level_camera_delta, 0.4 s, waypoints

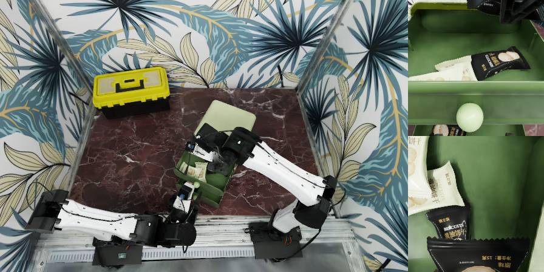R 54 705 321, -9 94 33, 29 -29 91, 41. L -30 769 220, 43 34 84, 90 -3 -44, 44. Camera 962, 1 86 51, 100 -1 0

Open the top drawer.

R512537514501499485497 L491506493500498505501
